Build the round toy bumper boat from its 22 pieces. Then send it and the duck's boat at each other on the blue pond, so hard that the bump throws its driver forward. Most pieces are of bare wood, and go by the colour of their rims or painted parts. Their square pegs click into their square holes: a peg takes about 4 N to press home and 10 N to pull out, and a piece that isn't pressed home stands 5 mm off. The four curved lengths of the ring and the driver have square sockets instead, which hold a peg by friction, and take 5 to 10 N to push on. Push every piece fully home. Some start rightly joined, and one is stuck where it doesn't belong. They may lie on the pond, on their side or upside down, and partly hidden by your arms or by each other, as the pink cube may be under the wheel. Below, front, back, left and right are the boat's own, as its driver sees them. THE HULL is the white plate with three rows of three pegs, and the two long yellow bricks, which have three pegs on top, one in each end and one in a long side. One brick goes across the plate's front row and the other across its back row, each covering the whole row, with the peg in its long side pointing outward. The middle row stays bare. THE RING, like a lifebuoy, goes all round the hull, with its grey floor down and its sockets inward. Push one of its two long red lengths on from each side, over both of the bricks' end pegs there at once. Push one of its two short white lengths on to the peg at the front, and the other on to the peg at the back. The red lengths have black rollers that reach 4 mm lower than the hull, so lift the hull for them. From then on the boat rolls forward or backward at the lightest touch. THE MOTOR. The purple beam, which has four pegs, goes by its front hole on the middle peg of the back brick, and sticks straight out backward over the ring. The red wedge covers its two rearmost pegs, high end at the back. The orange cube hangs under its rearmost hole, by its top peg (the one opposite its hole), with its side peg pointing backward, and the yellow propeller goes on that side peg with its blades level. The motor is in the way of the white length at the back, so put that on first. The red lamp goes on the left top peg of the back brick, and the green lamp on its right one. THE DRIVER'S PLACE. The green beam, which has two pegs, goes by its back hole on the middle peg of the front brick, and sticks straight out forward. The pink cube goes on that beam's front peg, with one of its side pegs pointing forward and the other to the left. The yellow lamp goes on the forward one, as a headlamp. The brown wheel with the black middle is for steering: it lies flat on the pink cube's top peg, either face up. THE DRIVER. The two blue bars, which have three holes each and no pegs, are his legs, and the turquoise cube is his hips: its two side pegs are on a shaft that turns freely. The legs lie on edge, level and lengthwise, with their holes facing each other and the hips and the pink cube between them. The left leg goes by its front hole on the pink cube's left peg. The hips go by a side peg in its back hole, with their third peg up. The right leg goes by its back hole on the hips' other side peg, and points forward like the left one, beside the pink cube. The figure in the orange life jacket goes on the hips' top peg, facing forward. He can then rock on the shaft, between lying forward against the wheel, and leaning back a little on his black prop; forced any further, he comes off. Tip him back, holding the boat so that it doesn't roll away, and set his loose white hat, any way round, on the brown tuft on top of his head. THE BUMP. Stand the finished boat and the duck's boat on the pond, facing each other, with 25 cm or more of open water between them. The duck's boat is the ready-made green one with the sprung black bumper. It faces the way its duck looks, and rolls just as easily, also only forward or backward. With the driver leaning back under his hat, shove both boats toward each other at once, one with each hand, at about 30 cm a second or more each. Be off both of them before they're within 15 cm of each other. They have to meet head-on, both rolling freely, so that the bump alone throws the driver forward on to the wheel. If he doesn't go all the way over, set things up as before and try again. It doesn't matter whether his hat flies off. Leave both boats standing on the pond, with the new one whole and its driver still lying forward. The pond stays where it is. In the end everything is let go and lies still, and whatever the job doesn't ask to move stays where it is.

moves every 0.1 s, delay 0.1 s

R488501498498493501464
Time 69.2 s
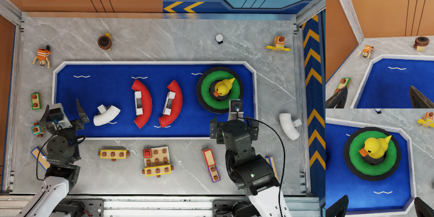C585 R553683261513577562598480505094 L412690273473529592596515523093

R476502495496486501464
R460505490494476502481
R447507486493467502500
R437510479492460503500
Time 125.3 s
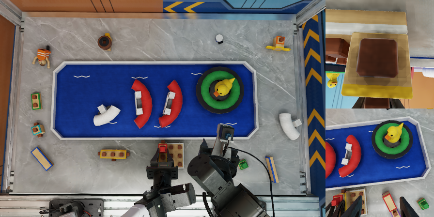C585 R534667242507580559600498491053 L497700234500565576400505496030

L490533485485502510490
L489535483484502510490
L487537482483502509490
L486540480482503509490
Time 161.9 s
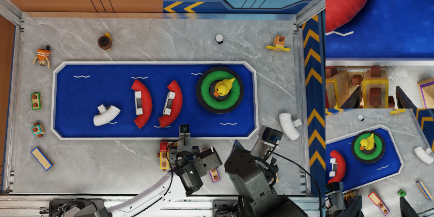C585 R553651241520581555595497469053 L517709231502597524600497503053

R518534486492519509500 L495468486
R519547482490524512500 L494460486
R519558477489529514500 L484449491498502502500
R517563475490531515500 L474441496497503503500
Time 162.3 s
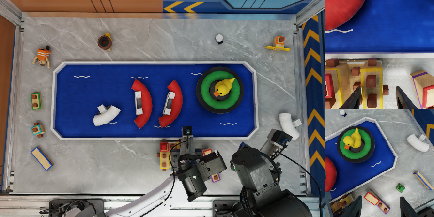C585 R560660237526585545587500451053 L518703230503597523600497502053

R515566471491531515500 L462449496496506504500
R513566470492531515500 L454461495494508505500
R509564469493529513500 L459479494495508505500
R507562470494528512500 L469495492495508504500
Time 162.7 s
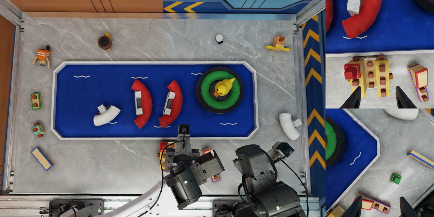C585 R569683226528593524564501423053 L510689232503597524600498498053

R505555473495524510500 L482501490495506503500
R504548476497521509500 L489501489496504502500
R501538485497513506500 L494495491497503500500
R500532490497507505500 L494495492497502500500
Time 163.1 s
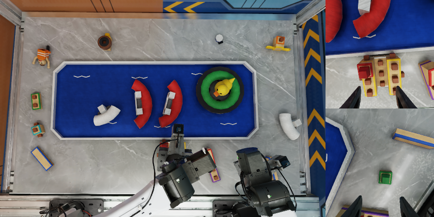C585 R572699218527595514546500411053 L507691231501598522600501493053

R499519495498503503500 L493495492497502500500
R498510496 L493495491497501500500
R497505496 L493495491497501500500
R498505494 L493495491497501500500
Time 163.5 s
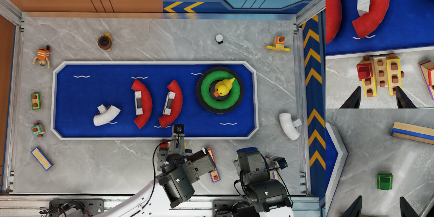C585 R572702219526595515544502410053 L507691231501598522600501493053

R498505493497500501500 L493495491497501500500
R498505493497500501500 L493495491497501500500
R498505493497500501500 L493495491497501500500
R498505492497500501500 L494495493
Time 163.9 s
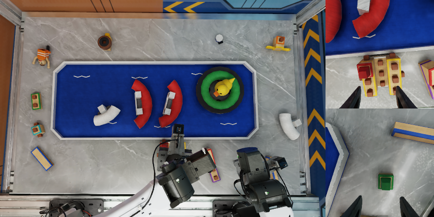C585 R572702219526595515543503410053 L507691230501598521600501493053

R498505492496500501500 L495494494
R498505492496500501500 L496497496
R499505492496500501500 L497500497
R498505492496500501500 L497500497
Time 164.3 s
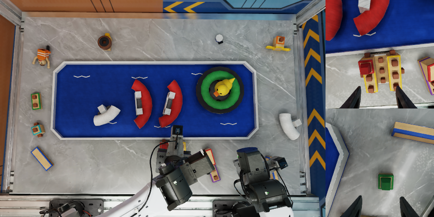C585 R572702219526595515543503410053 L506689229502598520600500492053

R498505492496500501500 L497500497
R498505492496500501500 L497500497
R498505492497500501500 L497500498
R498505492497500501500 L497500498
R498505492496500501500 L497500498
R499505492496500501500 L498500498
R499505492496500501500 L498500499
R498505492496499501500 L498500499
R498505492496499501500 L498500499
R498505492496499501500 L498500498
R498505493496499501500 L498500499
R498505493496499501500 L498500499
R498505493496499501500 L498500499
R498505492496499501500 L498500499
R498505492496499501500
R499512492496499501500
R500519491495499502500
R502525492495499501500
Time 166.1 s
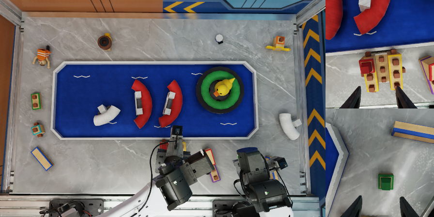C585 R572704219525596515543502410053 L506689229501598520600500492053

R503526494496499501500
R501519497497498501500
R500516499498498502500
R500515499498498502500
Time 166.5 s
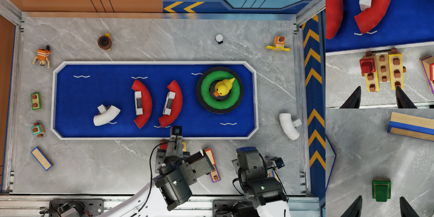C585 R573709218525596512542501409053 L506689229501598520600501492053

R501516496498498501500
R500514495497498501500
R500513495497498501500
R501513496497498501500
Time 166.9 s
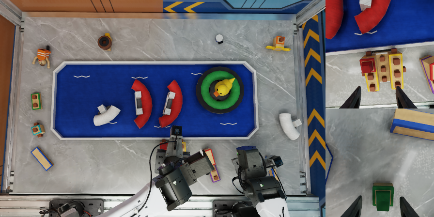C585 R574712219525596513542501409053 L505689229501598520600501492053

R501512495497498501500
R500508495498498500500
R499504496
R499503495
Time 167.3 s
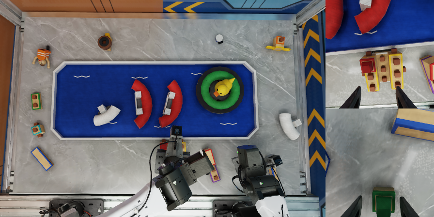C585 R574714219525596513542501409053 L505689229501598520600501492053

R500503494
R500503494
R499503494
R499503494
R499503494
R500503494
R500503494
R500503494
R499503494
R499503494
R500503495
R500503495
R500503495
R499503495
R499503495
R500503495
R500503495
R500503495
R499503495
R500503495
R500503495
R500503495
R499503495
R499503495
R498503493498498501500
R497504492497497501500
R499503494498499501500
R500501498499500500500
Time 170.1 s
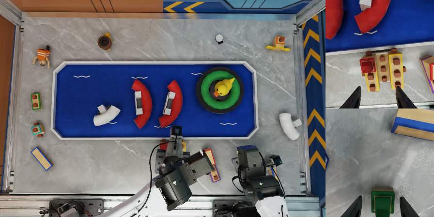C585 R574714219525596513543501410053 L505689229501598520600501492053

hold
R500501498
R500501498
hold
R500501498
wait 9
R500501499499500500460
R500500499499500500460
R500500499500500500465
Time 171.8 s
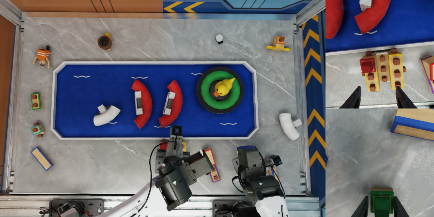C585 R574714219525596512543500410032 L505689229501598520600501492053

R500500499500500500471
R500500500500500500471
R500500500500500500471
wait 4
R498488501500498500490 L493490506500498500500
R496476503501496500490 L485481512499497499500
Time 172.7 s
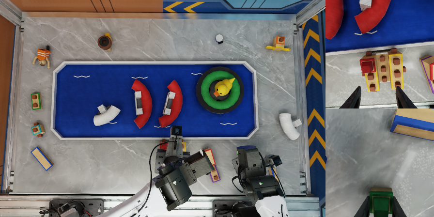C585 R574714218525596512543500410030 L505689229501598520600501492053

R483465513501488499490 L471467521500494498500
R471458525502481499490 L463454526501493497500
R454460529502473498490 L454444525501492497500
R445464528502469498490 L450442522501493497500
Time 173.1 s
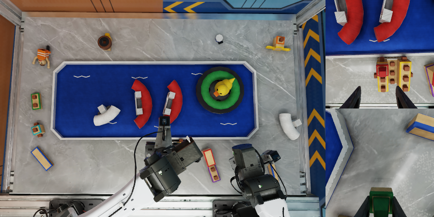C585 R566703225522596518558502419030 L495679238501598520600499502053

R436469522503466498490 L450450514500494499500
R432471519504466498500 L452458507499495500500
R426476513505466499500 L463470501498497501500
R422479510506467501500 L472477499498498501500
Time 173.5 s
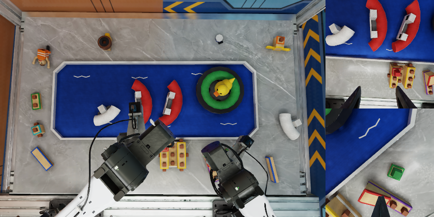C585 R542695230513595527585504447000 L479665244501598521599497511053

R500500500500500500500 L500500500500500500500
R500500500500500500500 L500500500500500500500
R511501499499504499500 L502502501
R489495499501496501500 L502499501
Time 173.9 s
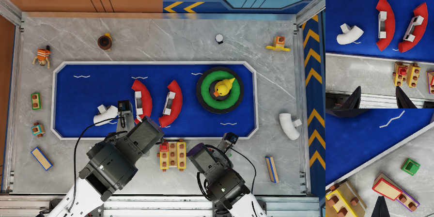C585 R538696229513596526589501454000 L476664244499598520599498512053

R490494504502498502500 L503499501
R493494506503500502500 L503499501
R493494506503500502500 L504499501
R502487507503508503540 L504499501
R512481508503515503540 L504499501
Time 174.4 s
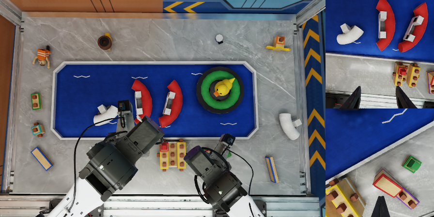C585 R538696228512596526589501455014 L476664244499598520599498512053

R526485504502527503540 L504499501
R539493499500536502518 L504499501
R539508497500537502511 L503499501
R535521497501536502500 L502499501
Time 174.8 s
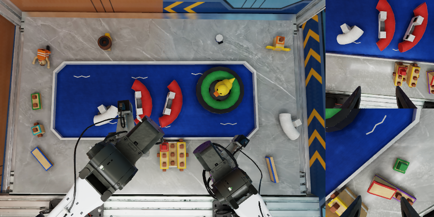C585 R547694230518596522572502431057 L476664244499598520599498512053

R524527497501525501500 L501499501
R513524503502517501500
R502512508504508502500
R496503508504504503500
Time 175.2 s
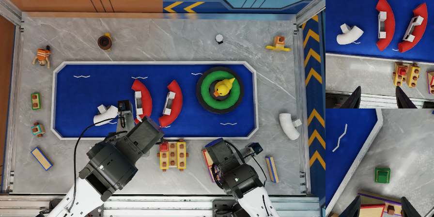C585 R554702227523596515557499418057 L476664244499598520599498512053

R495498507504502502500
R496498505503501502500
R497498504502501502500
R498498504
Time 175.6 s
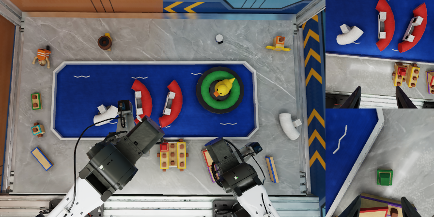C585 R554703228522596516556501417057 L476664244499598520599498512053

R498498504
R497498504
R497498504
R497498504
R497498504
R498498504
R498498503
R498498503
R499498503
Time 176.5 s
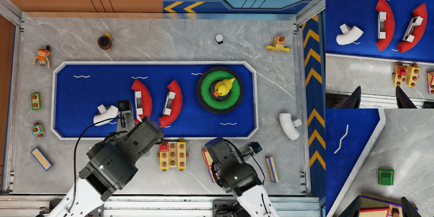C585 R553703228521596517556502417057 L476664244500598520599498512053

R499498502
R499498502
R499498502
R499498502
R499498502
R499498502
R499498502
R499498502
R499498502
R499498502
R500498502
R500498502
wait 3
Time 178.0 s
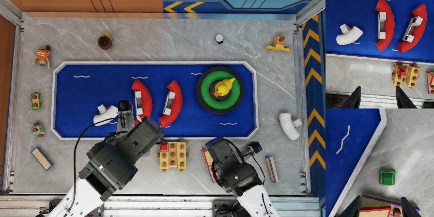C585 R553702229521596517555503417057 L476663244500598520599498512053

R503506501500500499500
R506512502500500498500
R507519503
R509525501
R507522499498499497500
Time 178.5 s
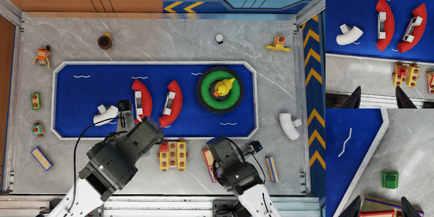C585 R554704230520596518554505416057 L476663244500598520599498512053

R506520500498498497500
R505518500499498498500
R507519499498498497500
R507516497497498497500
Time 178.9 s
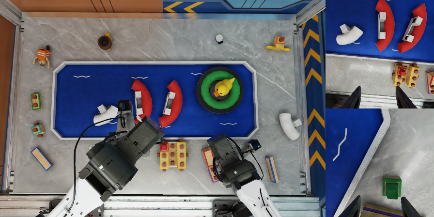C585 R555709231520596519553505415057 L476663244500598520599498512053

R506515497497498497500
R506515496498498497500
R506516495497498497500
R504512494497498498500
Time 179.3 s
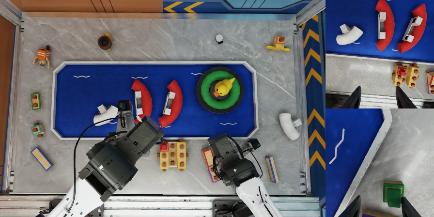C585 R555711232520596519553506415057 L476663244500598520599498512053

R501508495497498498500
R501506494497498498500
R502506494497498498500
R503506494497498498500
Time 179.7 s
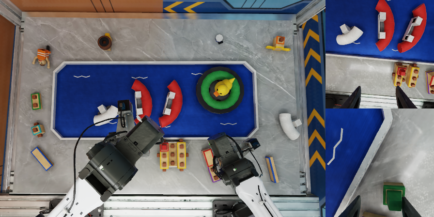C585 R555711232520596519553506415057 L476663244500598520599498512053

R503506494497498498500
R502506494497498498500
R502506494497498498500
R502506494497498498500
R502506494497498498500
R502506494497498498500
R502506494497498498500
R503506494497499498500
R502504496
R502504496
R502504496
R502504496
R502504496
R502504496
R502504496
R499495498500499500500
R495487500501500501500
R491480502502500502500
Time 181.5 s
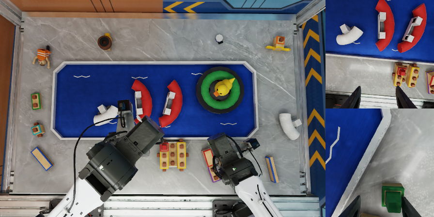C585 R556712231521596518554504416057 L476663244500598520599498512053

R488473504503500503500
R489472506504501503500
R492475504504502503500
R495482501502502502500
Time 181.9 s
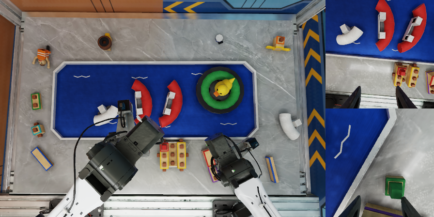C585 R553707232520596519555505417057 L476663244500598520599498512053

R497487500502502502500
R497488502503502502500
R496489504503502503500
R496489504503502503500
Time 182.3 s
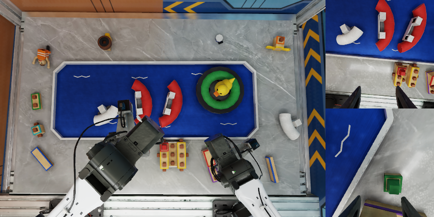C585 R553707231521596518555504417057 L476663244500598520599498512053

R496489504503502503500
R496489505504502503500
R496489505504502503500
R496489505504502503500
R496489505504502503500
R495489505504502503500
R496489505504501503500
R496490505503501502500
R496492504502501502500
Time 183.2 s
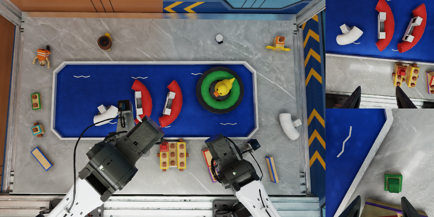C585 R553706231520596519554505416057 L476663244500598520599498512053

R496493504
R497494503
R497494503
R497494503
R497494503
R497494503
R497494503
R497495503
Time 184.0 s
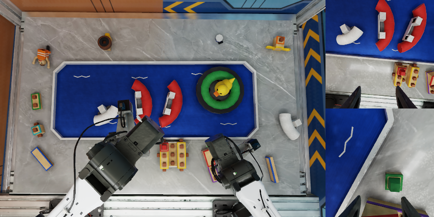C585 R553705232520596519554506416057 L476663244500598520599498512053

R498496501
R499498500
hold
hold
